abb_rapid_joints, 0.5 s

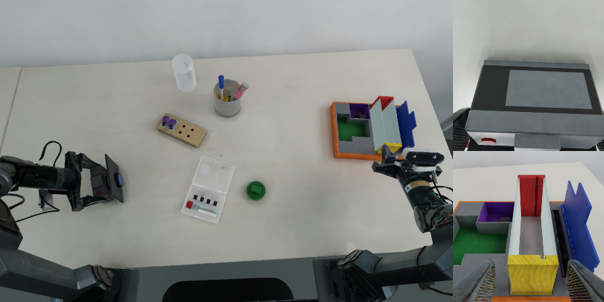R joints -54 100 -24 -57 -53 18, 306 -480 104, 90 -11 -42, -12 -99 -1, 58. L joints 40 108 -51 -36 57 -48, 269 350 56, 12 -52 -85, 97 24 -1, 98. Camera 10 -5 860, 39 -1 -92, -5 -100 -1
T_ROB_R: MoveAbsJ [-54.4,100.5,-24.2,-56.8,-52.7,17.8], vmax, fine, tool0;
T_ROB_R: g_MoveTo 57.6;
T_ROB_L: MoveAbsJ [39.7,108.2,-50.6,-36.2,57.1,-47.5], vmax, fine, tool0;
T_ROB_L: g_MoveTo 98.1;

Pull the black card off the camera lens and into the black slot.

T_ROB_R: g_MoveTo 58.5;
T_ROB_L: MoveAbsJ [38.8,109.3,-49.7,-37.2,54.1,-46.0], vmax, fine, tool0;
T_ROB_L: g_MoveTo 99.4;
